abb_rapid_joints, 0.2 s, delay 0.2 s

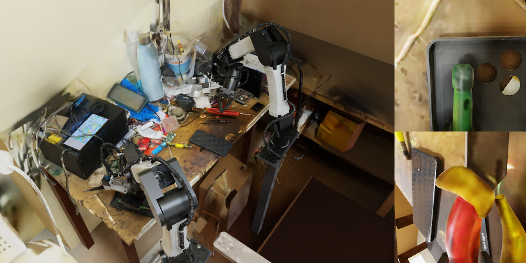R joints -20 111 67 -72 -38 -47, 262 -294 52, -12 70 -71, 27 -66 -70, 26. L joints -24 87 42 -32 -13 -42, 271 235 23, 31 12 -94, 34 -94 -1, 16. Camera -270 593 1040, 40 -54 -74, -80 -60 0
T_ROB_R: MoveAbsJ [-19.9,111.1,66.7,-71.8,-38.3,-47.2], vmax, fine, tool0;
T_ROB_R: g_MoveTo 26.0;
T_ROB_L: MoveAbsJ [-23.6,86.9,42.4,-31.8,-13.5,-41.5], vmax, fine, tool0;
T_ROB_L: g_MoveTo 15.9;

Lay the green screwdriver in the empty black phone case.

T_ROB_R: MoveAbsJ [-14.0,93.9,61.2,-64.2,-27.8,-36.2], vmax, fine, tool0;
T_ROB_R: g_MoveTo 0.0;
T_ROB_L: MoveAbsJ [-23.7,84.4,46.8,-38.9,-13.8,-42.3], vmax, fine, tool0;
T_ROB_L: g_MoveTo 30.9;
